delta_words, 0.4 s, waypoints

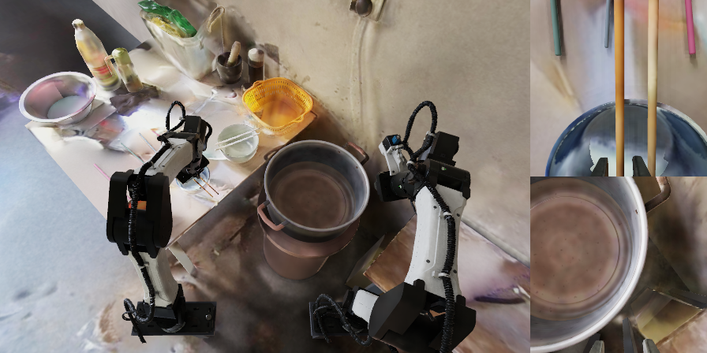R 310 658 378, -10 87 49, 98 0 20, 24. L -227 806 497, -26 93 25, 69 -1 73, 15. Camera 877, 2 86 52, 100 -2 0

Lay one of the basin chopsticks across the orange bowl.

R away 1 tipaway 0 open 1 L left 2 up 38 away 4 tipaway 5
